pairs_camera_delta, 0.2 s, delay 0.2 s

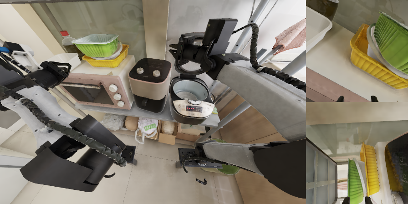R 88 -255 406, -63 -54 56, 4 70 71, 17. L -381 -151 376, 1 -68 74, 86 -37 -36, 28. Camera 557, -3 -65 -76

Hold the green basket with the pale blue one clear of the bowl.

R: position x=-73 y=-20 z=-5 rotation rx=+2.0 ry=-9.3 rz=-9.4 grip=+6 | L: position x=+0 y=-12 z=-9 rotation rx=+3.7 ry=-0.2 rz=+1.0 grip=-1
